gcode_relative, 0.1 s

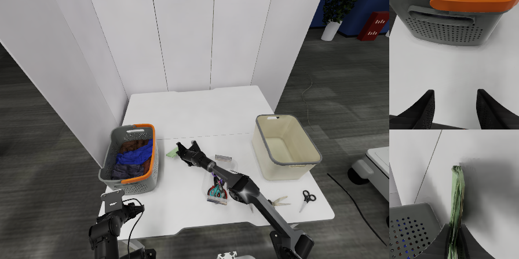R 538 146 66, 62 52 -59, -45 -38 -81, 6. L 172 346 216, 56 11 -82, 18 -98 0, 41. Camera -94 70 936, 69 -3 -73, -7 -100 -3

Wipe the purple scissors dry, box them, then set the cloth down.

T1 G91 G1 X0.4 Y-0.1 Z0.2 A0.0 B0.0 C0.0 S0.0
T2 G91 G1 X0.1 Y0.0 Z-0.4 A0.0 B0.0 C0.0 S41.4
